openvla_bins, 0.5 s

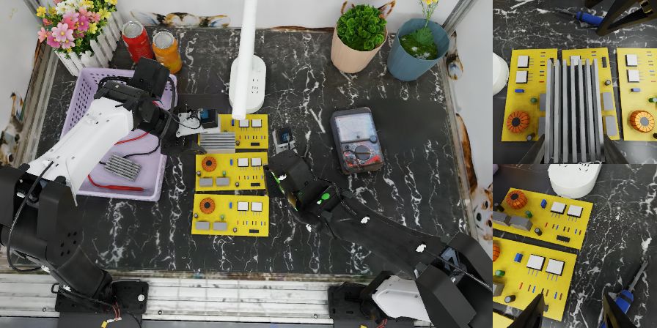R 72 3 868, -26 -36 90, 95 -24 18, 55. L -101 -51 833, 62 28 73, -1 94 -35, 44. Camera 895, 2 -35 -94

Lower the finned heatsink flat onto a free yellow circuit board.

117 109 113 133 99 60 172 128 128 128 128 129 128 0
